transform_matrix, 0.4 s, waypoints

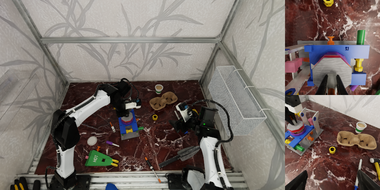R 282 -257 201, 66 55 -51, 64 -77 0, 87. L 335 22 146, 6 -26 -96, -97 -22 0, 15. Camera -121 -72 892, 63 0 -78, -1 -100 0
right matrix: 0.390 0.641 0.661 0.282 0.323 -0.768 0.553 -0.257 0.862 -0.002 -0.507 0.201; gripper: 0.087
left matrix: 0.216 -0.975 0.057 0.335 -0.940 -0.224 -0.258 0.022 0.264 0.002 -0.964 0.146; gripper: 0.015

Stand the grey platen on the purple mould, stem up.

right matrix: 0.391 0.639 0.662 0.282 0.323 -0.769 0.552 -0.257 0.862 -0.002 -0.507 0.201; gripper: 0.086
left matrix: 0.212 -0.976 0.056 0.335 -0.947 -0.220 -0.233 0.022 0.240 -0.003 -0.971 0.140; gripper: 0.000
